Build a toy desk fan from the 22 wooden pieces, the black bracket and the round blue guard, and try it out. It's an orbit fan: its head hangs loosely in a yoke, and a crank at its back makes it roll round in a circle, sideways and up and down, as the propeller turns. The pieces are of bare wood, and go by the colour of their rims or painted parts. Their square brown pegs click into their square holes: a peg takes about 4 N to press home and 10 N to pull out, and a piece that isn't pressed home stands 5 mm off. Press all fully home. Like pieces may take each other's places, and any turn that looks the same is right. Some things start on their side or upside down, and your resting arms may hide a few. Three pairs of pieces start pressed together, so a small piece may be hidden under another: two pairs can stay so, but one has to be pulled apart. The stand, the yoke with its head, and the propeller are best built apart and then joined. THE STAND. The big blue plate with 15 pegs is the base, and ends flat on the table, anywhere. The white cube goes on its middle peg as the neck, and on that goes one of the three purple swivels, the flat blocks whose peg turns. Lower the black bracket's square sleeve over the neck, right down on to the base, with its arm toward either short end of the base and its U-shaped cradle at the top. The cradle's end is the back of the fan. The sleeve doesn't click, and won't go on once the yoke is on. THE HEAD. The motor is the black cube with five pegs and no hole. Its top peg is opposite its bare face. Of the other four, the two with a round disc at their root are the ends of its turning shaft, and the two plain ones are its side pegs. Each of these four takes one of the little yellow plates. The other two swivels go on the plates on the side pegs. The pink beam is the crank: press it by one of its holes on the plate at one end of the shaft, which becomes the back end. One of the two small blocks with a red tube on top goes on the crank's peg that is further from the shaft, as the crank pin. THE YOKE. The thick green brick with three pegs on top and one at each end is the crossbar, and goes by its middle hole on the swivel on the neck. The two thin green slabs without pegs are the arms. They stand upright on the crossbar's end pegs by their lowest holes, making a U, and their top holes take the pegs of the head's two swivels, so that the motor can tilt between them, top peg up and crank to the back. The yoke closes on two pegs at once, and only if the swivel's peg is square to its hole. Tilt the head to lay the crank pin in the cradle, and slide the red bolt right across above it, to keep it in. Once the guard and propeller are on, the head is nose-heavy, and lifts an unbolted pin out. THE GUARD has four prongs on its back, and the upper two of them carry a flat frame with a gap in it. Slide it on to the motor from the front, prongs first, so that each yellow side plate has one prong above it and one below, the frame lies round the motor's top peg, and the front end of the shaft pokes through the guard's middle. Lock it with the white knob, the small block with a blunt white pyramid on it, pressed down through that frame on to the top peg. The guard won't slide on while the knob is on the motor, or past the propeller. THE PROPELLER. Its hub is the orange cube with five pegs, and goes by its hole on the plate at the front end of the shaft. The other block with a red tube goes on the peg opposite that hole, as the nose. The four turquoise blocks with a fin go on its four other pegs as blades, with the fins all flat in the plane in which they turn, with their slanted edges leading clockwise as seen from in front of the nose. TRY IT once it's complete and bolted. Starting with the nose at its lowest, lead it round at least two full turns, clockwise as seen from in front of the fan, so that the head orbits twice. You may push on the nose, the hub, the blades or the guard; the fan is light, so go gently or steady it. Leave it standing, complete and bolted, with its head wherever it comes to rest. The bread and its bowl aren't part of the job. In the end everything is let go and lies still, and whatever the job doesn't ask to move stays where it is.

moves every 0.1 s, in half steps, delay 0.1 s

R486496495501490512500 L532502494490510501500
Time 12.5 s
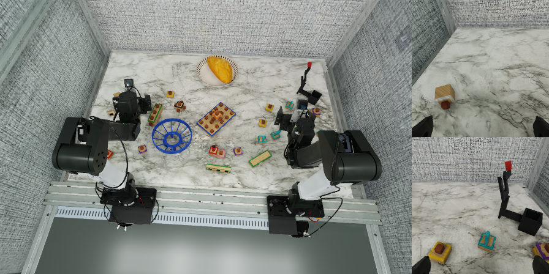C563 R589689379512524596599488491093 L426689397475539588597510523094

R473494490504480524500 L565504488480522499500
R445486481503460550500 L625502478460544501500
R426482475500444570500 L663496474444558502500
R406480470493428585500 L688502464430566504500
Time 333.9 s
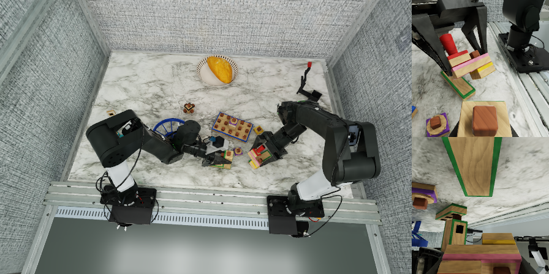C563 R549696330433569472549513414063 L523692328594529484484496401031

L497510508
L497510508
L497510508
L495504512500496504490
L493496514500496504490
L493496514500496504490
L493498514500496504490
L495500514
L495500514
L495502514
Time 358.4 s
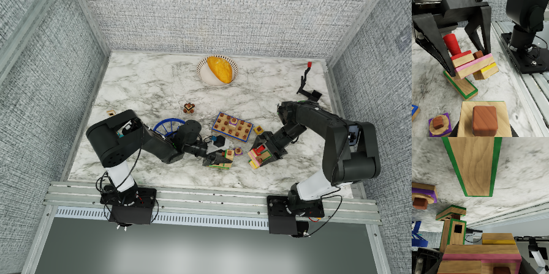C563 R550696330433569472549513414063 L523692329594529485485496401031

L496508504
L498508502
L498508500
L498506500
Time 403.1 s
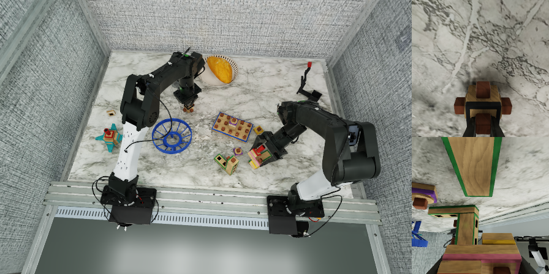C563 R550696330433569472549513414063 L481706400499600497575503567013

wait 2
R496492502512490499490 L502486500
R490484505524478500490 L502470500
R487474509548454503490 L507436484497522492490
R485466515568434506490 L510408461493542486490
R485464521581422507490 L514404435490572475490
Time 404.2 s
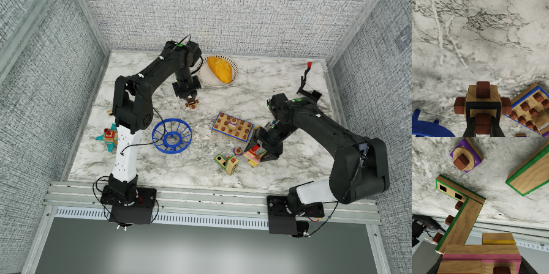C563 R544689330445580476583549472063 L486688392517598492597485521013

R480466537590408504490 L534440404513618445490
R478464539592406502490 L540438405520616441490
R476464540592406500490 L544432407528614434490
R475462544594406500490 L543434415528594440490
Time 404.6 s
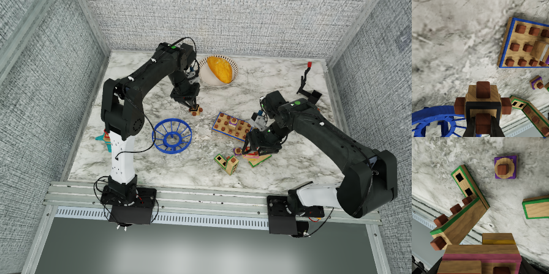C563 R541685331453587484581550531063 L491683379533592482587462468013

R473460548596406500490 L543440423527576446490
R471458550596408498490 L537454446520550463490
R467456550596408496490 L528466464514532473490
R467458550598408492490 L523476477509518481490
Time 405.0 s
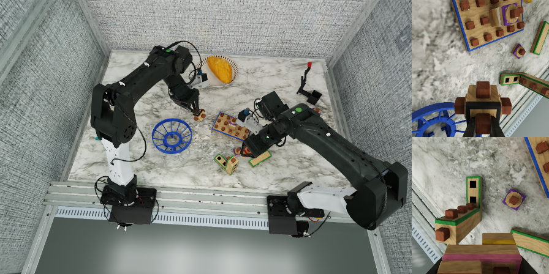C563 R537680334458591499555526580063 L494677371544587479567453443013

R465460550598410492490 L515480481505512486490
R463462550600412490490 L513478481503508488490
R463462550599414488490 L513478481503506488490
R457460553601416486490 L509480485503504492490
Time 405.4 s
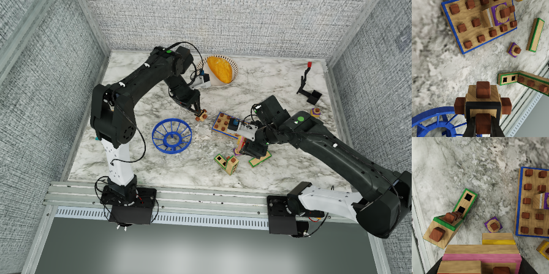C563 R533677336459590517512487598063 L495676370546586479564451440013

R453456555603418483490 L507486490502504494490
R450454557607420483490 L506494496
R448452557609424483490
R442450562613428481490
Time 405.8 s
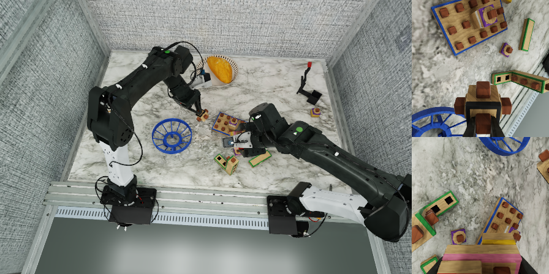C563 R528675339457583536469449580063 L496674369548585479561450438013

R436446564615430481490
R413458586601444488490
R394472603586458493490
R404478596562476500490
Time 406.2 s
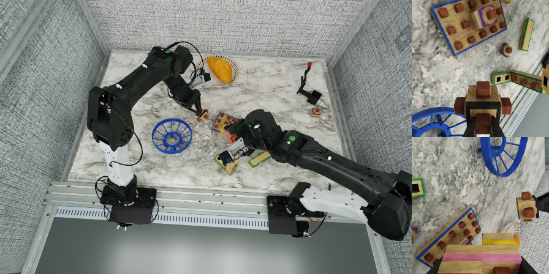C563 R518676346451570552441430539063 L496674369548585479561450438013

R427476577545488507490
R453446551535496518490
R466436538529498520490
R476444528523500517490
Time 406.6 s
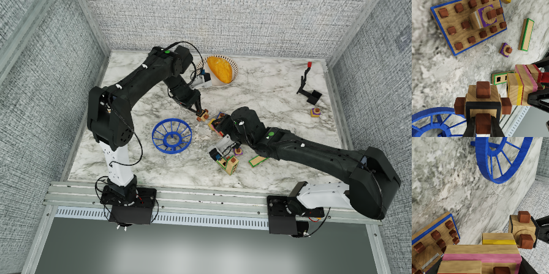C563 R512680353450566556436428528063 L496674369548585479561450438013

R481454523519502515490
R483458521517502513490
R483460521515502513490
R485464517513502511490
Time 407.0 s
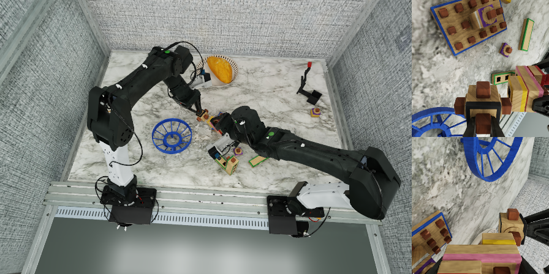C563 R511678354449563558438426525063 L496674369548585479561450438013

R489470513511502509490
R491478511506500508490
R492484506504500504490
R496490502
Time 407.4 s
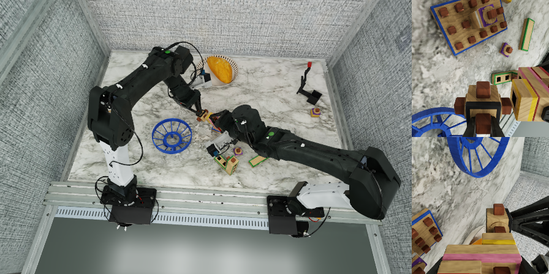C563 R510675355447559561441423523063 L496675369548585479561450439013

R498494500
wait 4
R502504498
R502504498
R502504498
R502504498
hold
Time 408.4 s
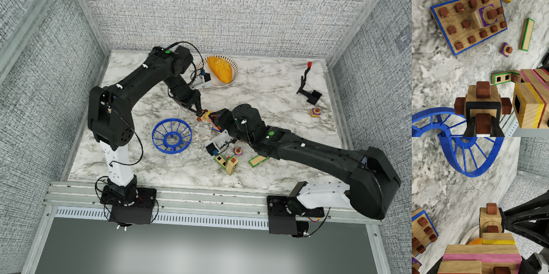C563 R509674356447558561441422522063 L496674369548585478561450439013

hold
hold
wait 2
R496502496502502502490
R492502493506504502490
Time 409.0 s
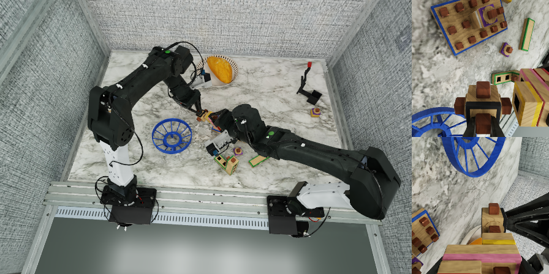C563 R509674355447558561441423522063 L496674369548585479561450439013

R492504493506506504490
R498506498504506504490
R504510504500506504490
R506512506500506502490
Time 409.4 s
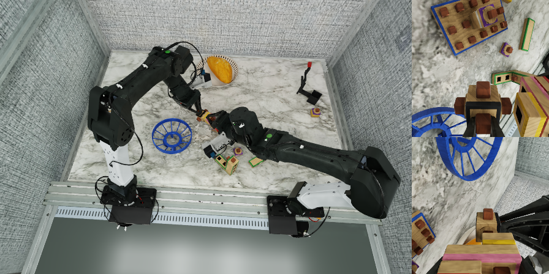C563 R507673354447556563441422520063 L496674369548585479561450438013

R504514504
R504514504
R504514502
R502512502
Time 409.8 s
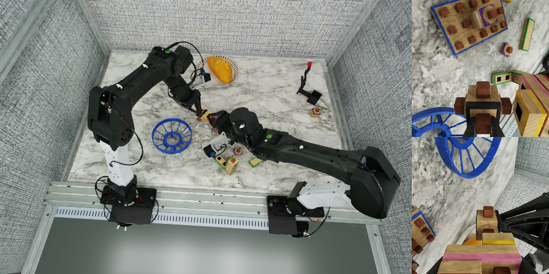C563 R508674355447555565442421520063 L496674369548585479561450439013

R502512500
R502512500
R502508500
hold
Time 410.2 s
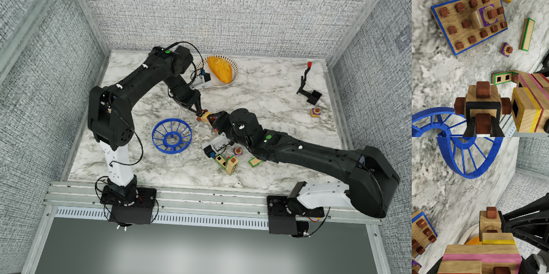C563 R508675354448556564442421521063 L496674369548585479561450439013

hold
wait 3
R502502500
R502506498
R502506498
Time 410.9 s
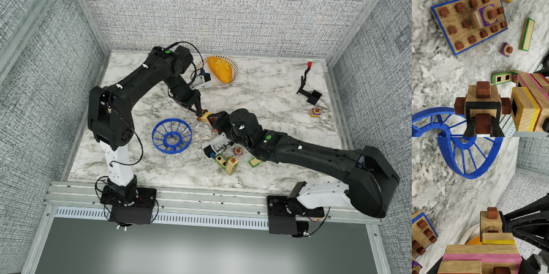C563 R508675354448556564442421521063 L496674369548585479561450439013

R500504500
hold
hold
hold
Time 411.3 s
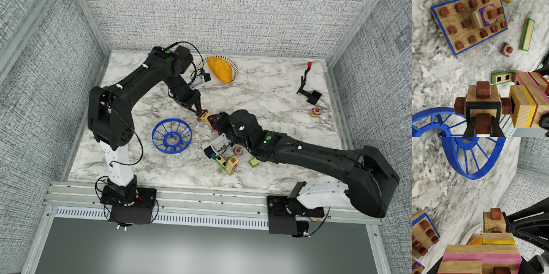C563 R508676354448556564442421521063 L496674369548585479561450439013

hold
R498496502
R498496502500502502490
R498496502
R498496502
R500496502
R500496502
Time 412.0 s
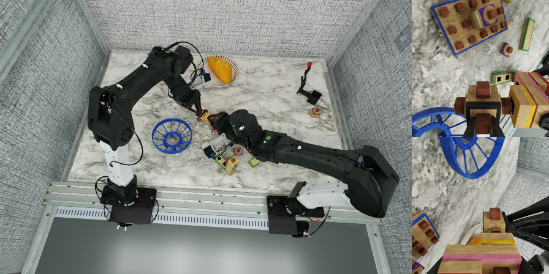C563 R508676355448556565443421522063 L496674369548585479561450439013

R500496502
R500496502
R500496500
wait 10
R498496500
R496494500
R496494502
R496496502
R494496504
R494498504
R492498506
R493500508
R492500506
R492498505
R492498505
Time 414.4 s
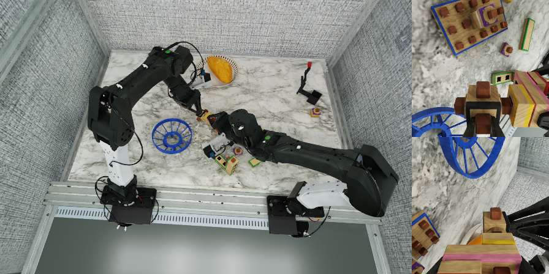C563 R508676355448556565443421522063 L496674369548585479561450439013

R492496505
R492496505
R494498502
R496498502
hold
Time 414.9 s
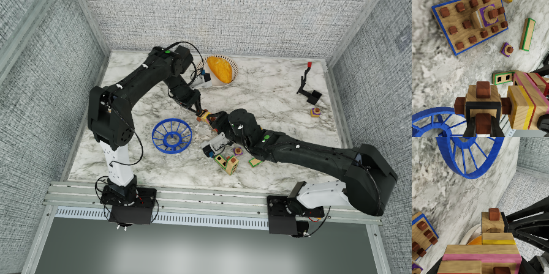C563 R507676355448556565443421522063 L496675369548585479561450438013

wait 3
R498500502
R496502504500498500490
R494504506
R495506508
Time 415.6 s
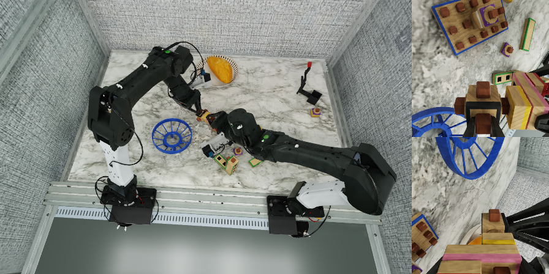C563 R507676356448556565443421522063 L496675369548585479561450438013

R497510508500498498490 L509490487496502494490
R496514506 L519480477491504489490
R498512506 L519480477491504489490
R500516504498500496490 L526472468489504483490
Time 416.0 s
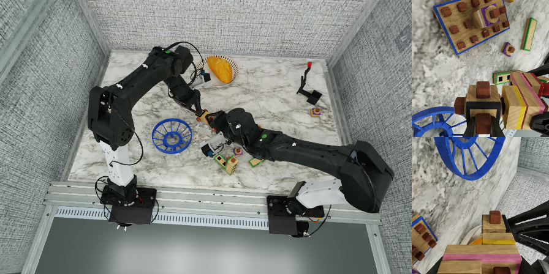C563 R506677357448556565443421522063 L495675369547586479562451438013

R504518502496500494490 L530466462487506481490
R504520500496500494490 L533462456485506477490
R506522500496500494490 L537460454483508477490
R506524500495500492490 L539458449482508475490
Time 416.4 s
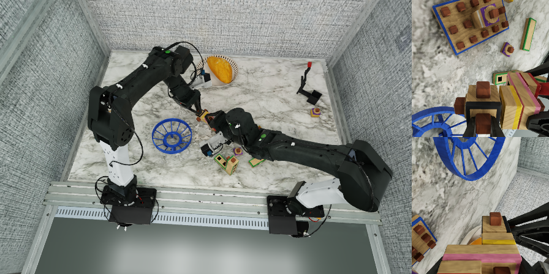C563 R506678357448556565442421522063 L495675369547585479562451439013

R506526500494500492490 L541454445480508473490
R506528500494500492490 L542450443478510471490
R508530499494500492490 L546446439478510469490
R508530499493500490490 L548444437476510467490
R508530499494500492490 L548444437476510469490
R508530499494500492490 L546444437476510469490
R508530499493500490490 L546444437476510469490
R508530499493500490490 L546444437476510469490
R508530499494500492490 L546444437476510469490
R508530499494500492490 L548446437476510469490
R508530499494500492490 L546444437476510469490
R508532499493500490490 L546444437476510469490
R506522500496500494490 L537458452482508475490
R504516500 L528468462487506481490
R502512500498498496490 L520474471491504485490
R502508500 L517480479493502488490
R502506498498498498490 L513484481495502490490
R500502498 L509488485497500492490
R500502500500498500490 L507490490498500494490
R500500500 L504494494500500496490
R500496498 L500498498502500498490
R500496498 L498500502502498500490
R500494500502498502490 L494504504504498502490
R500494500 L494504504
R500494500 L496504504
R500494498 L496504502
R500494500 L496504502
R500494500 L496504502
R498494498 L496504502
R498494498 L496502502
R498494498 L496502502
R498492498 L496502502
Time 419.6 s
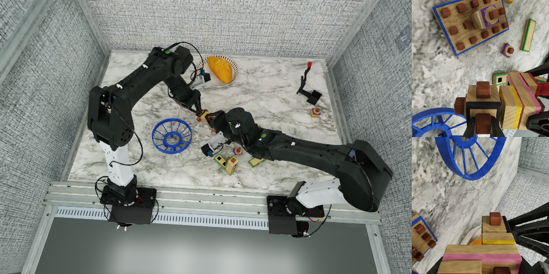C563 R506678357448556565442422522063 L496675369548585479562450439013

R498494498 L496502502
R498494498 L496502502
R498494500 L496502502
R500494500
R500494500
R500494500
R500496500
R500496502
R500496502
R500496502
R500496500
R498496500
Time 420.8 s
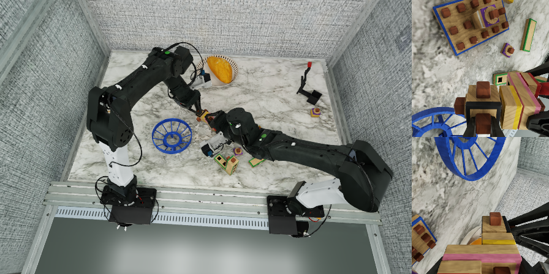C563 R506678357448556564442421521063 L496675369548586480562451438013

R498496502
R500496502
R500496502
R498496502
R498496502
R500498502 L504498496498500498490
R500502502500502500490 L509492489496502496490
R500502502500500500516 L507494490
R500502502500500500516 L507494492
R500502502500502500514 L507494492
R504512500496500496500 L509492489496502494490
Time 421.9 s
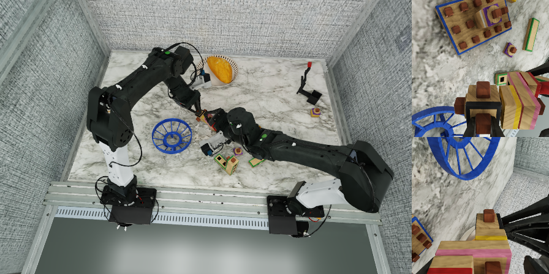C563 R506676357447554565444420520077 L495675369547586481563452438013

R504514500496500494500 L509492489496502494490
R504512500496502494500 L509492491496502494490
R511506489496500496500 L514488493508508499490
R519498479496500496500 L520486493520514505490
R534484462 L528482496545524513490
R545470449 L532476504566532522490
R580470459488516499500 L533478512582534527490
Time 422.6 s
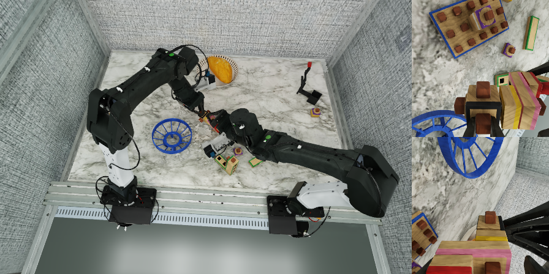C563 R509675354447556564442421521078 L499673366544589486558460429013

R608480471476532502500 L526488524590532532490
R634502501458558505500 L516502537580522531490
R648526523442578508500 L517504543570514526490
R654566528426588507500 L515492543549506511490
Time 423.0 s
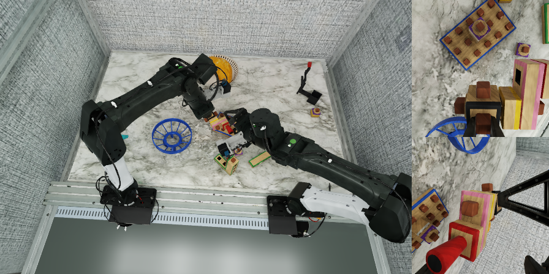C563 R527664354457556571457418538078 L505672362529594516545502411013

R660598522414592505500 L510478537532502500490
R661612514412592508500 L508470530522500495490
R655606508413592514500 L509470519513502491490
R647600507417594519500 L509472513511502491490
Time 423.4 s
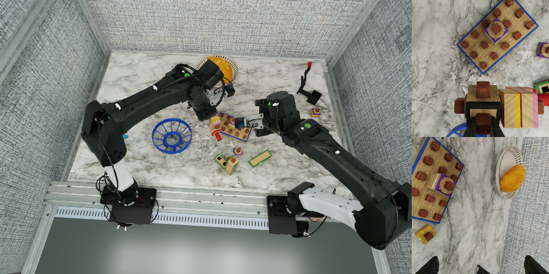C563 R552671365485575565494434575078 L506673366525593526544513411013

R640594503421596523500 L511472509509502491490
R632592502426596527500 L508476507507502492490
R630588500430598531500 L506482506504502494490
R626584500432600532494 L506490504
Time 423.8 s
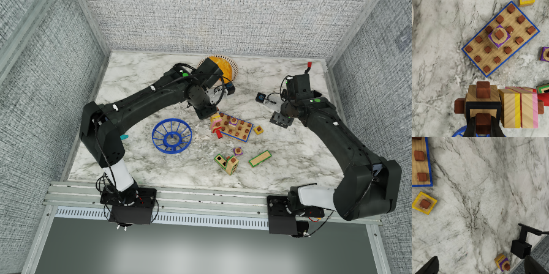C563 R576680375502589546543458580078 L506670366528592529544515411013

R622582498434600532494 L504496502
R618582496436602534492 L504496502
R616584495436604536495 L504496502
R605580487438600536494 L504496502
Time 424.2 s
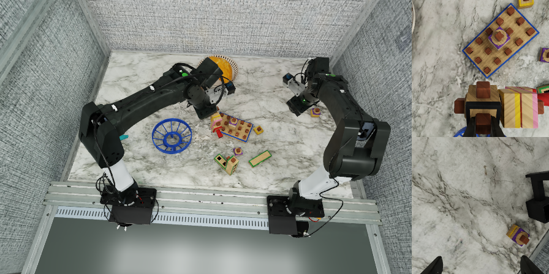C563 R600687386506596526584481551068 L507670366528592529543515411013

R595578484440594534500 L502498502
R579572475444580532493
R568568472448568531495
R548562461453546525491
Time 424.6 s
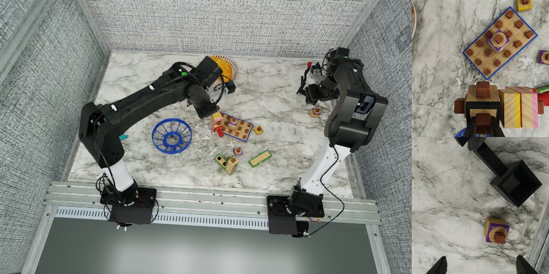C563 R618693394503599514599495516062 L507669367529591529543514411013

R533558456459526521493
R503550446463512518500
R484542445467504518500
R472538444467502516500
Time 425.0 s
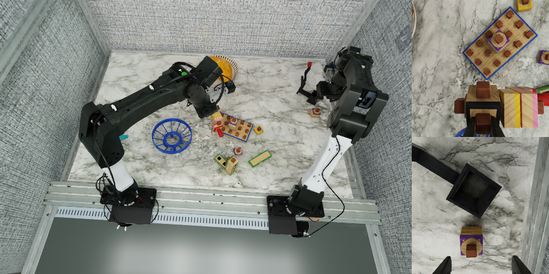C563 R628697396500600509600499502054 L507669367529591529543514411013

R472536446469502516500
R475536448469502514500
R475538448469502514500
R477534449473502514500
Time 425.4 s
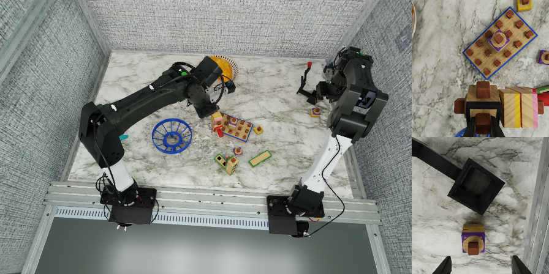C563 R627699395498600505600502501054 L507669367529591529543514411013

R479522457479500511500
R484508467484500507500
R488504475488500505500
R493504480492500503500
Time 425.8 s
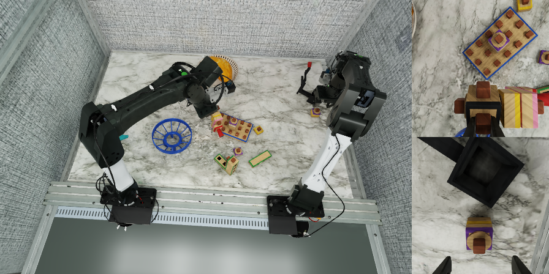C563 R625701391495600498600505500054 L507669367529591529543514411013

R497504488
R498504494
hold
hold
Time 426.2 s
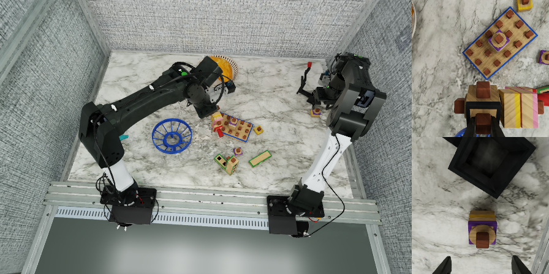C563 R624702390494600496600506500054 L507669367529591529543514411013

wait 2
R502496504
R502496504
R502496504
R502496504
R502496502
R502496502
R502496502
R502496502
R502508504
R502520506
R503542508502502500500
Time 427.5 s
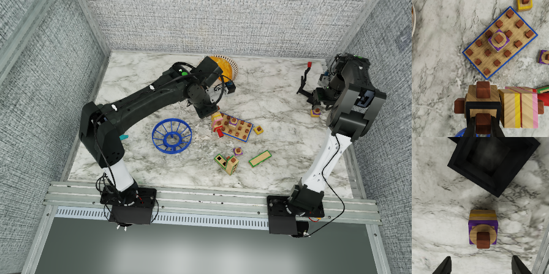C563 R625702390494600496600506500054 L507669367529591529543514411013

R503562510
R501568508
R503566512502502502500
R503554508
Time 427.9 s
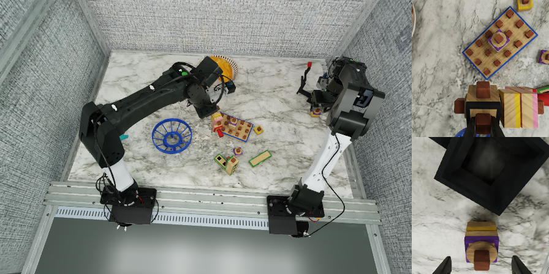C563 R625708391494600497600506500054 L507669367529591529543514411013

R503542508
R499530508
R498524504
R496522498
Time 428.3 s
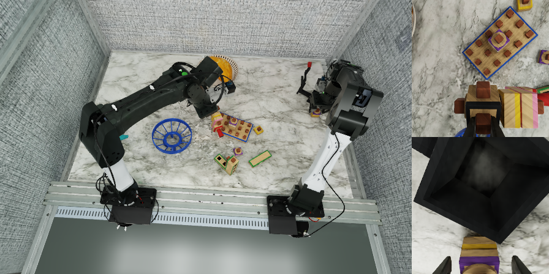C563 R625711392495600499600505500054 L507669367529591529543514411013

R496522496
R496522496496502504460
R494522496496502504460
R494520494496500504465
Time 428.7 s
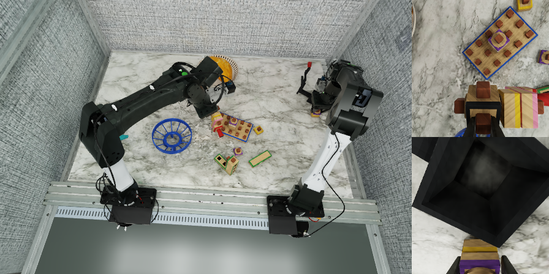C563 R626711392495600499600505499033 L507669367529591529543514411013

R496520494496500504471
R496518496496500504471
R494518496496500504471
R496518496
R496518496
R496504496
R496490494
R468444504503508512490
